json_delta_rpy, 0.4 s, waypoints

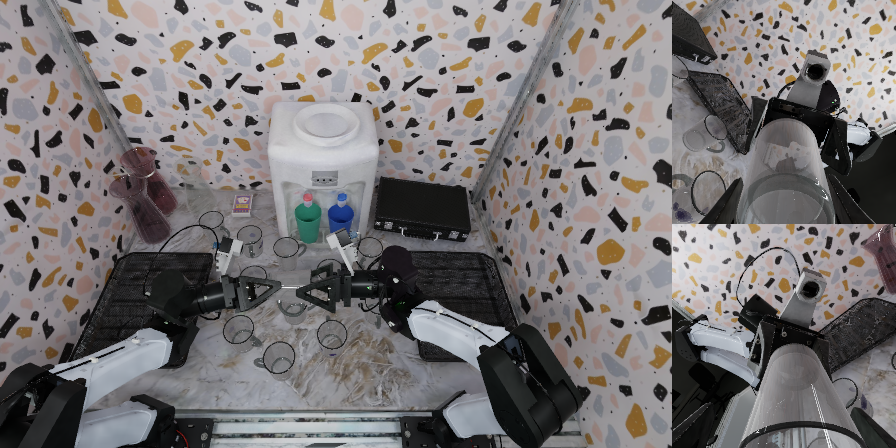R 228 5 265, -1 100 1, 72 2 -69, 98. L 230 66 250, 23 -97 9, -46 -3 89, 61. Camera -127 -31 872, 65 -3 -76, -1 -100 4

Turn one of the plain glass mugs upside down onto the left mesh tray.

{"right": {"position": {"x": 18.9, "y": -59.9, "z": -22.3}, "rotation": {"roll": -8.9, "pitch": 7.9, "yaw": -10.4}, "grip": 1.00}, "left": {"position": {"x": 32.0, "y": 93.6, "z": -5.2}, "rotation": {"roll": 6.6, "pitch": 2.9, "yaw": 19.7}, "grip": 0.45}}
